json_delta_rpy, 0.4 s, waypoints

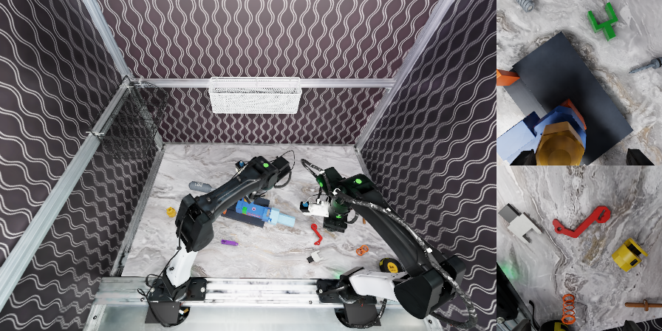R 196 -244 188, 5 -11 -99, 96 -26 8, 58. L 325 41 178, 37 24 -90, 64 -76 6, 62. Camera -104 45 890, 62 1 -79, 1 -100 0

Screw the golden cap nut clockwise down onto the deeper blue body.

{"right": {"position": {"x": 0.0, "y": 0.0, "z": 0.1}, "grip": 0.64}, "left": {"position": {"x": -10.4, "y": 12.5, "z": -3.0}, "rotation": {"roll": -6.1, "pitch": 12.1, "yaw": 16.9}}}
